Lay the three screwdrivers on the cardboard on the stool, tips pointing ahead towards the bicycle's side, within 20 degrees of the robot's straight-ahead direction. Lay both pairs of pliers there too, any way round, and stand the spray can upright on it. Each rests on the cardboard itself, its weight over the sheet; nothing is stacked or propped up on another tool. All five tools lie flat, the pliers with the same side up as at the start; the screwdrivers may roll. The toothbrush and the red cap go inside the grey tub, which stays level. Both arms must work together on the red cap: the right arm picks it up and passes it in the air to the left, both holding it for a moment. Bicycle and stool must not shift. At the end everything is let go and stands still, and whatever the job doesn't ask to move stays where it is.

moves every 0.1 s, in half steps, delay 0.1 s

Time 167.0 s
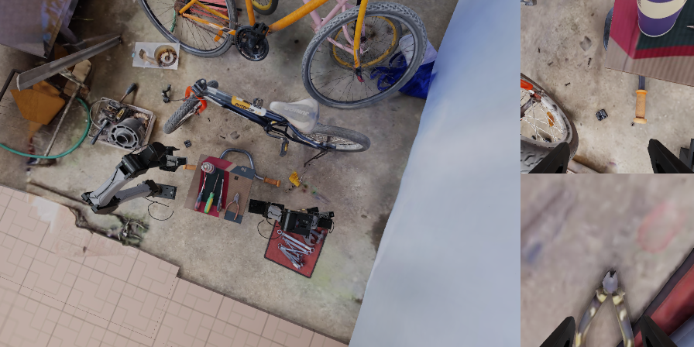C585 R589848212528596508520502402059 L401767291542587525497529404072

R510542497499498494500
R512534497499498494500
R510528497499498494500
R510520499499498494500
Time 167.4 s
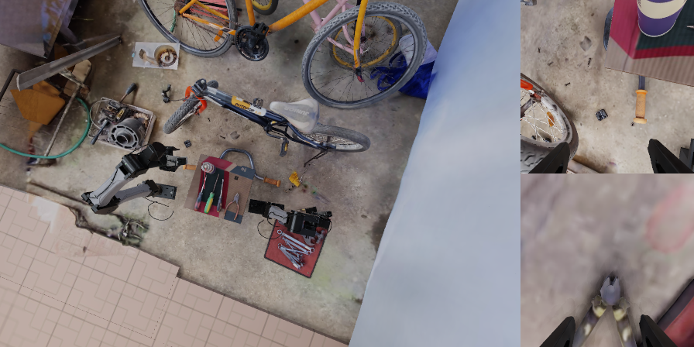C585 R589855212528596508520502402059 L401767291542587525497529404072

R508516499
R506512499
R504512500
R502508500
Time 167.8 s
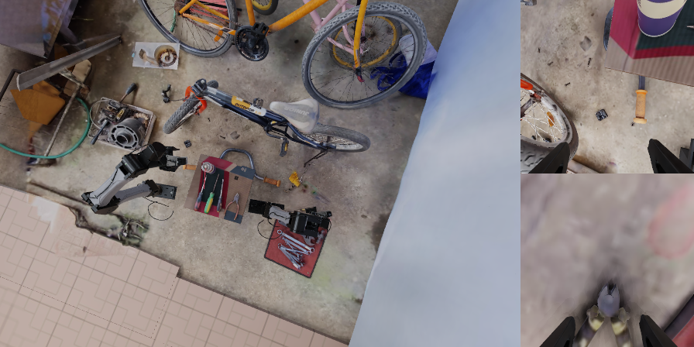C585 R590857212530595508520502402059 L401767291542587525497529404072

R500504500
hold
hold
hold
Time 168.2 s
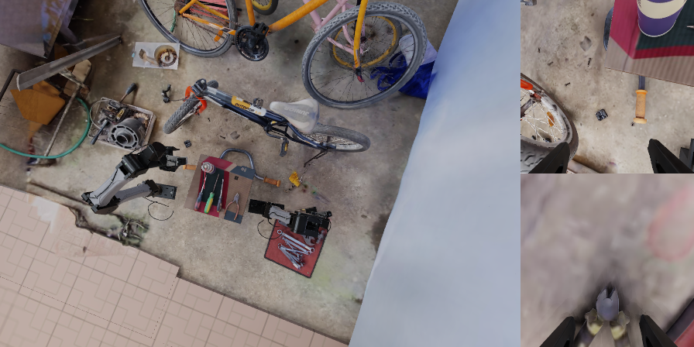C585 R590857212530595508520502402059 L401767291542587525497529404072

hold
R498502502500500500460
R498502500500500500460
R498502498498500502460
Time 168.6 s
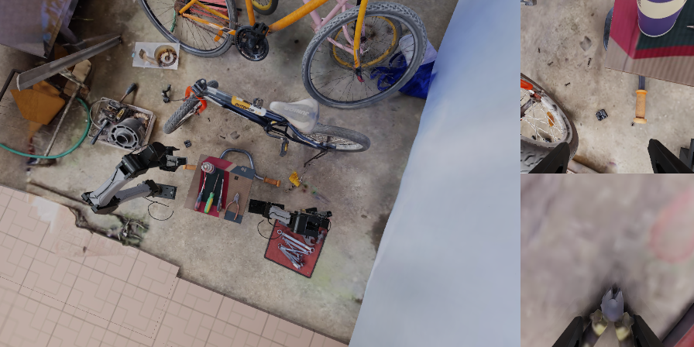C585 R591857212531594509520503402044 L401767291542587525497529404072

R494498497496500502460
R494498497496500502460
R494498497496500502460
R494482497
R494464497
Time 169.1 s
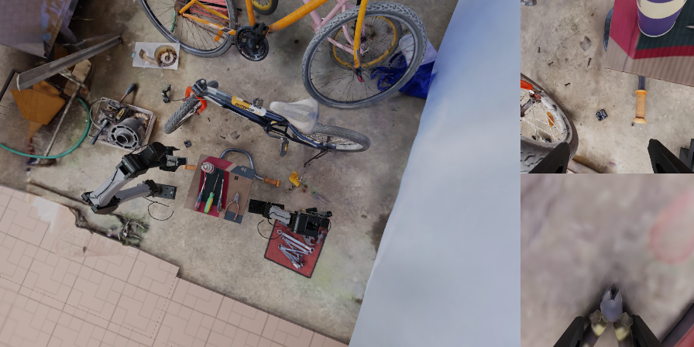C585 R591857212532594509520503402043 L401767291542587525497529404072

R494424497494498505490
R492390499493496507461
R474380519480476516470
R458384541469456526500
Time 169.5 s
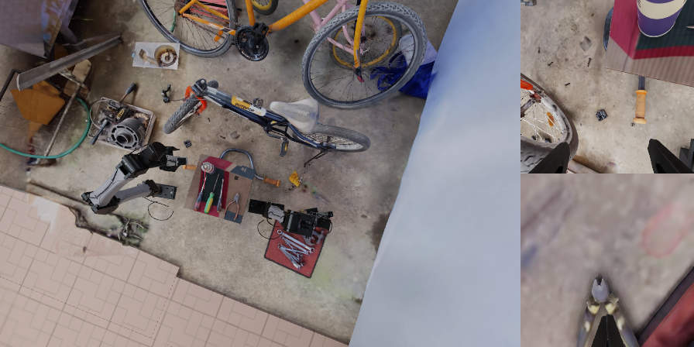C585 R591844212532594508523501403000 L401767291542587525497529404072

R432406560462436535500
R500500500500500500500
R500500500500500500500
R509506489502508496500
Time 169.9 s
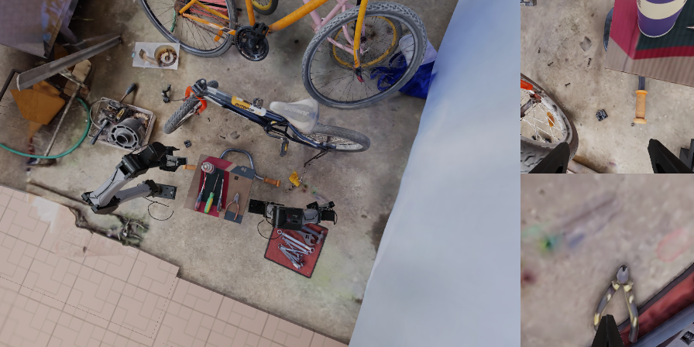C585 R587838216525597505537496407000 L401767291542587525497529404072

R510482515498496496500
R512480513
R511480505
R511480505
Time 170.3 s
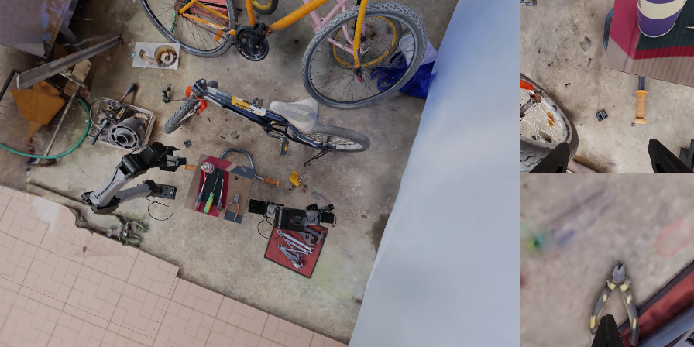C585 R587838218525597506539496408000 L401767291542587525497529404072

R498496504502514496534
R486512504504528496534
R472528501504540498522
R468540500504546498500
R477538497503546494500
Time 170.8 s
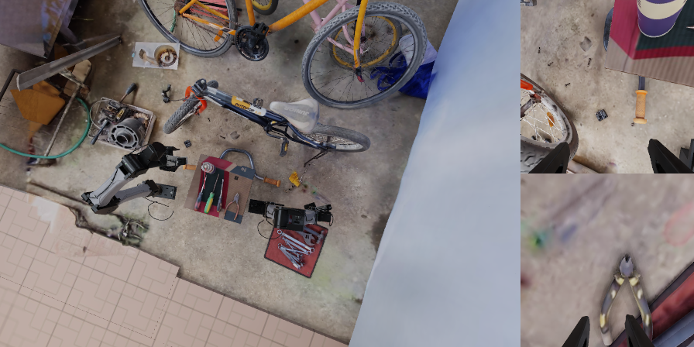C585 R582842220523597506527500404034 L401767291542587525497529404072

R487540491503546492500
R493542491501536492500
R497546492499528494500
R501544492498518496500
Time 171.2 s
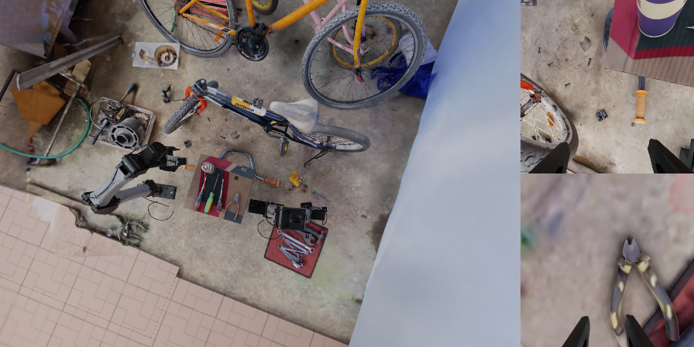C585 R578848220526597504510502401034 L401767291542587525497529404072

R505538493498512496500
R507528493497508494500
R503524494496506496500
R501520494496506496500
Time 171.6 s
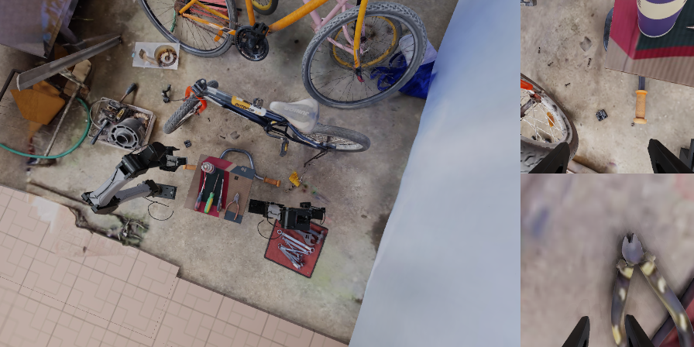C585 R578853220527596504507502400034 L401767291542587525497529404072

R499520494
R497516494
R495512494
R496510496
